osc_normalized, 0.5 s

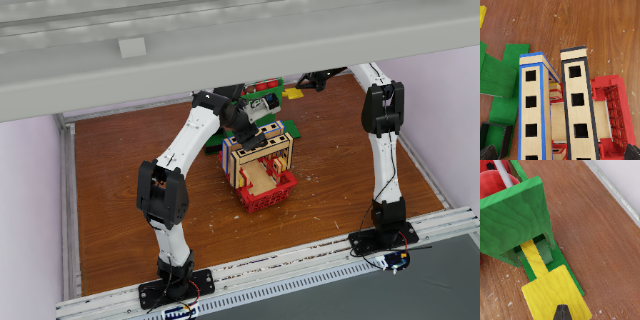R 510 -211 203, 34 62 -71, 87 -49 -1, 0. L 265 12 282, 24 -63 -74, -97 -13 -21, 89. Camera -598 311 1164, 65 -19 -74, -27 -96 1

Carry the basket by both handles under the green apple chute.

[0.000, 0.000, 0.000, 0.000, 0.000, 0.000, 1.00, -0.026, -0.066, -0.048, 0.019, -0.035, -0.022, -0.99]
